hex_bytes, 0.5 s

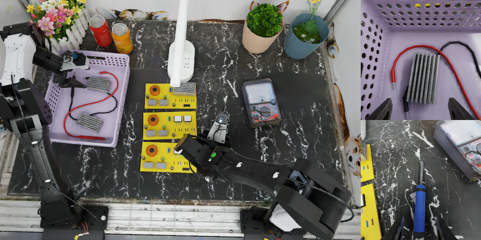R 134 845 269, 25 65 72, 95 -2 -31, 41. L -319 828 468, 65 76 -2, -6 2 -100, 67. Camera 895, 2 94 35, 100 -2 0

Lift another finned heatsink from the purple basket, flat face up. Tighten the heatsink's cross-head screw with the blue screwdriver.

8027ED8C67DD7F282C92277580C8AA7EE84687643B
